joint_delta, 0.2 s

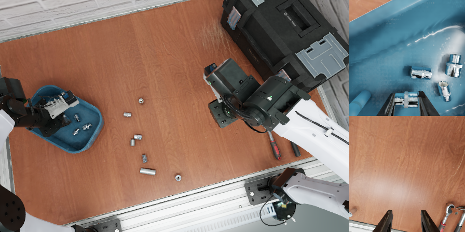R joints 30 83 72 -65 4 14, 265 -167 165, 23 5 -97, 26 -96 1, 40. L joints 8 116 80 -49 15 75, 389 318 28, 10 -25 -96, -93 -37 0, 28. Camera 153 -1 768, 20 -6 -98, -25 -97 0

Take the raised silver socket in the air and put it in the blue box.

R500500500500500500501 L500500499496501499488
